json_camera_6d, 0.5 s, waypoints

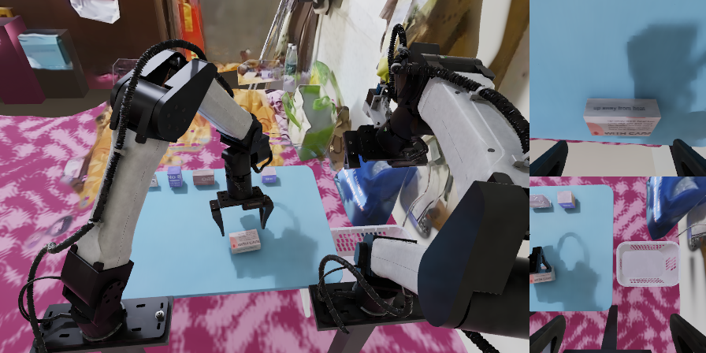R 205 -26 612, -8 37 92, 99 -4 10, 92. L -53 122 759, 4 93 37, 97 -13 22, 93. Camera 649, 4 -74 -67
{"right": {"position": [0.205, -0.026, 0.612], "rotation": [-0.071, -0.927, 0.368, 0.994, -0.035, 0.103], "gripper": 0.092}, "left": {"position": [-0.053, 0.122, 0.759], "rotation": [-0.254, -0.350, 0.902, 0.966, -0.134, 0.220], "gripper": 0.093}}

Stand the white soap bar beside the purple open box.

{"right": {"position": [0.205, -0.026, 0.612], "rotation": [-0.071, -0.927, 0.368, 0.994, -0.035, 0.103], "gripper": 0.092}, "left": {"position": [-0.052, 0.146, 0.773], "rotation": [-0.246, -0.354, 0.902, 0.968, -0.135, 0.211], "gripper": 0.094}}
